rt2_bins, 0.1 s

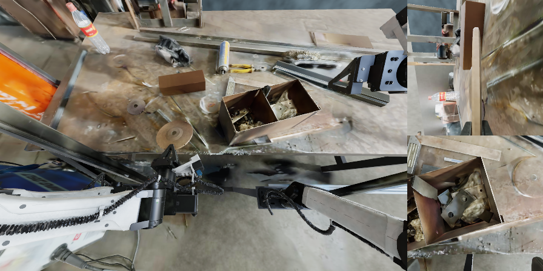R 275 -356 311, 51 0 -86, 1 -100 0, 94. L 162 120 123, 96 1 -28, -28 -14 -95, 8. Camera 45 -1 554, 36 2 -93, 1 -100 -2

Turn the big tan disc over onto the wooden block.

0 128 128 128 128 128 128 0 135 127 135 106 131 138 255
